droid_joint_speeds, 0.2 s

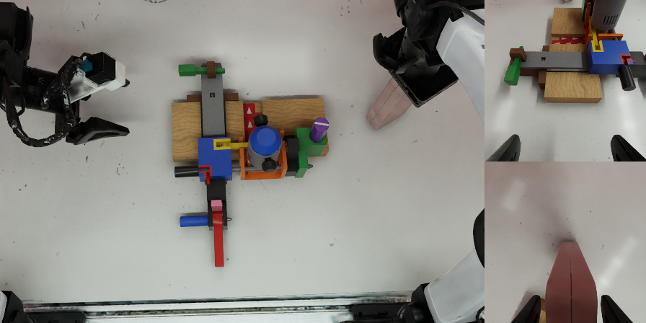R joints 9 103 88 -71 13 67, 353 -292 142, 13 -22 -97, -86 -50 0, 54. L joints -3 104 67 -45 54 81, 331 149 105, 3 -81 -58, -100 -5 1, 76. Camera 0 0 854, 31 -5 -95, -3 -100 4

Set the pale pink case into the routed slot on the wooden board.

[0.00, 0.00, 0.00, 0.00, 0.00, 0.00, 0.42, -0.01, 0.00, 0.00, 0.02, 0.00, -0.03, 0.17]
